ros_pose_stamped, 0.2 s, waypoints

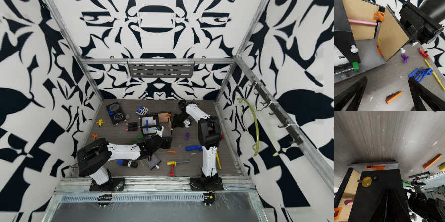R 364 -109 99, -13 49 -86, -99 -14 7, 9. L 271 -51 103, 69 -50 -53, -35 -87 35, 91. Camera -129 -46 891, 63 -2 -77, -1 -100 1
right_pose: {position: {x: 0.3640, y: -0.1093, z: 0.0987}, orientation: {x: -0.724, y: 0.639, z: 0.217, w: 0.146}}
right_gripper: {position: 0.0089}
left_pose: {position: {x: 0.2706, y: -0.0506, z: 0.1034}, orientation: {x: 0.870, y: -0.085, z: 0.420, w: 0.244}}
left_gripper: {position: 0.0908}

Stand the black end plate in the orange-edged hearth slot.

right_pose: {position: {x: 0.3646, y: -0.1090, z: 0.0891}, orientation: {x: -0.724, y: 0.638, z: 0.218, w: 0.146}}
right_gripper: {position: 0.0000}
left_pose: {position: {x: 0.2705, y: -0.0502, z: 0.1030}, orientation: {x: 0.871, y: -0.084, z: 0.418, w: 0.245}}
